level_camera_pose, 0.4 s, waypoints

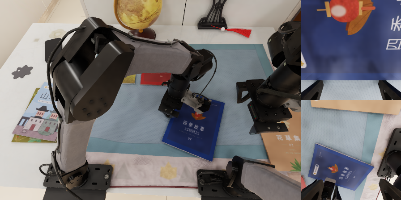R 255 404 190, 0 100 0, 5 0 -100, 92. L 72 532 295, -3 100 2, -41 1 -91, 91. Camera 545, -2 86 51, 100 2 0
R564601298500600500505500400092 L518633324497600502459501409091

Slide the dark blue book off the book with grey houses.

L521632322499600499459499409092
